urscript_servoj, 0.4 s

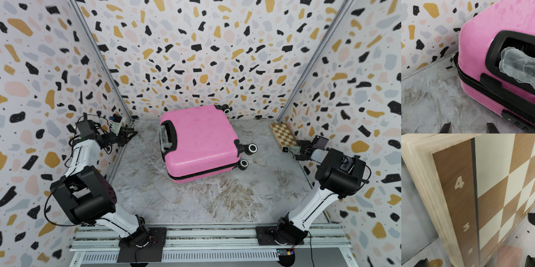R joints -35 121 73 2 -10 -114, 454 -588 39, 67 -25 -70, 72 -2 70, 78. L joints 32 99 81 -33 61 47, 427 395 243, 71 -60 -36, -64 -77 2, 28. Camera -58 62 802, 64 -2 -77, -1 -100 1
servoj([-0.6143, 2.1079, 1.2768, 0.0371, -0.1771, -1.9817]) # right
rq_move(47) # right
servoj([0.5537, 1.7320, 1.4086, -0.5742, 1.0729, 0.8231]) # left
rq_move(182) # left

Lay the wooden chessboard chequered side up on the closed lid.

servoj([-0.6123, 2.0990, 1.2849, 0.0646, -0.1687, -1.9772]) # right
rq_move(43) # right
rq_move(180) # left
